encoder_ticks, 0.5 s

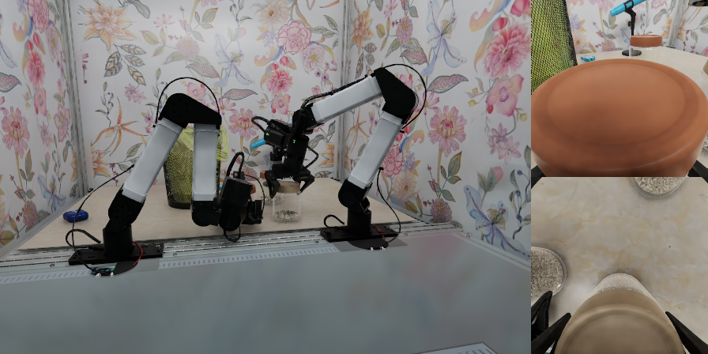R joints 49 66 42 -47 12 31, 179 -148 84, 36 11 -93, 28 -96 0, 94. L joints -87 120 26 76 -68 -16, 175 -10 47, 95 -29 -12, -30 -95 -2, 86. Camera -796 123 331, 96 -20 -19, -21 -98 0
2610,2793,2522,1509,2187,2406,94,1061,3411,2349,2908,1269,1864,86

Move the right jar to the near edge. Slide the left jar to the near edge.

2610,2619,2515,1501,2187,2406,95,1061,3411,2349,2908,1269,1864,71
